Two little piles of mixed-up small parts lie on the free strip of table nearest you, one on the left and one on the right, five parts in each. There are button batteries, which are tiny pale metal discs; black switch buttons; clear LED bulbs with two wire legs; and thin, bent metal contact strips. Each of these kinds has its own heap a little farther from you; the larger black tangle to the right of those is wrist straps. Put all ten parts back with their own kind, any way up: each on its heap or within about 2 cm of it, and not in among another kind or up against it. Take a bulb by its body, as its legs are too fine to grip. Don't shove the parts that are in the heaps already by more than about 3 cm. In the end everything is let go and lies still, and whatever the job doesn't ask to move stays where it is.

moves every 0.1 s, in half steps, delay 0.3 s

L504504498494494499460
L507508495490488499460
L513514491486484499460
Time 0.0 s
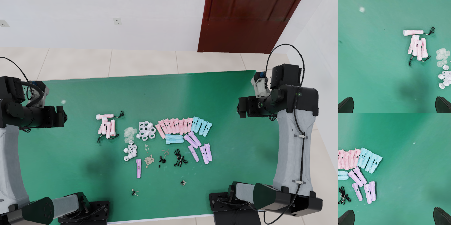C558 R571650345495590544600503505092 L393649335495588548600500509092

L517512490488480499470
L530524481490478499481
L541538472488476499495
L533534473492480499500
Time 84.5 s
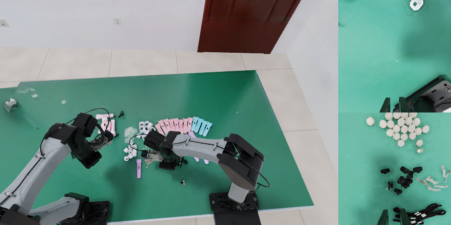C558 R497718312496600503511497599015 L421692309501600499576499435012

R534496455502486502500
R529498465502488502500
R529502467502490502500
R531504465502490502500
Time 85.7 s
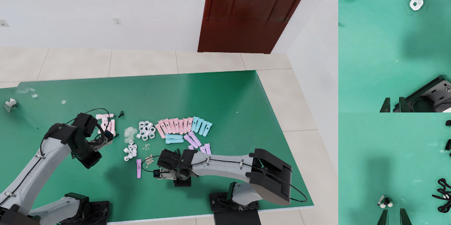C558 R509719297496600502499498600015 L421692309501600499576499435012

R509514491
R509514491
R511514491
R511512491
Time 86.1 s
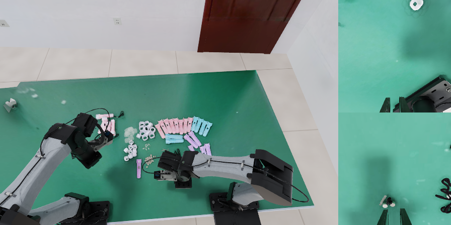C558 R509719297495600503498497600015 L421692309501600499576499435012

R511512491
R511512493
R511510493
R509508495
R504504498
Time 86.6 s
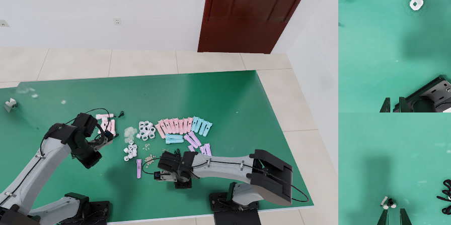C558 R509720296495600502497498600015 L421692309501600499576499435012

hold
hold
hold
R502508500498500496500
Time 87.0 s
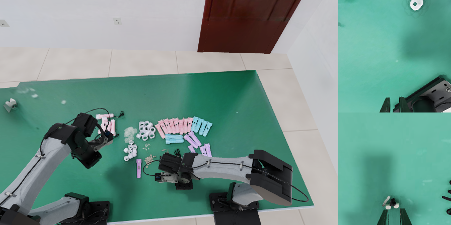C558 R510721295496600502497498600015 L421692309501600499576499435012

R502514498
R500518498499500494500
R500512498
R500512500498500496500
R500512500498500496500
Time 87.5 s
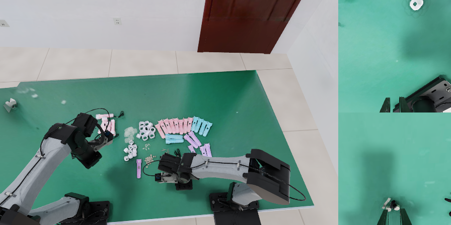C558 R510723295498600501496499600015 L421692309501600499576499435012

R500510500
R498508502
R496504502
R496502502
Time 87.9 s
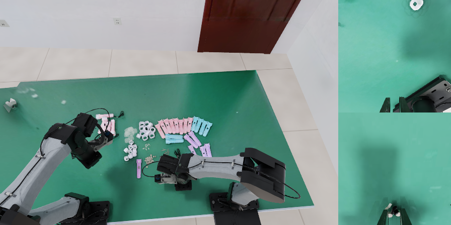C558 R511725295501600500496500600015 L421692309501600499576499435012

R496502502
R496500502
hold
R496498502
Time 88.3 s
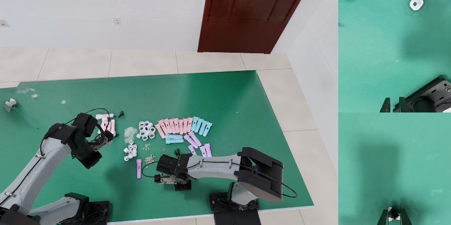C558 R510726295501600500496500600015 L421692309501600499576499435012

R496498502
R496498502
R496498502
R496498502
R496498502
R496498502
R496498502
R496498502
R496498502
R496498502
R496498502500500502490
R496498502500500502490
R497498506
R497498506
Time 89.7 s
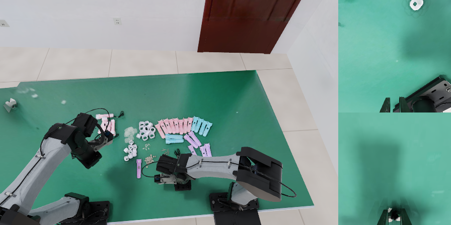C558 R510726294502600498496502600008 L421692309501600499576499435012

R497498506
R497498506
R497498506
R498498504
hold
R504500498
R504500498
